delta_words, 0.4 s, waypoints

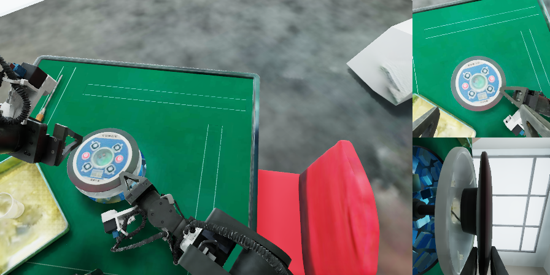R -212 611 208, -74 4 67, -3 -100 2, 15. L -289 409 230, 21 83 52, 94 -1 -35, 94. Camera 698, 0 88 47, 100 0 0

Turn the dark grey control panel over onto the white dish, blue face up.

R left 2 down 5 near 3 tipaway 0 close 15 L right 0 open 1
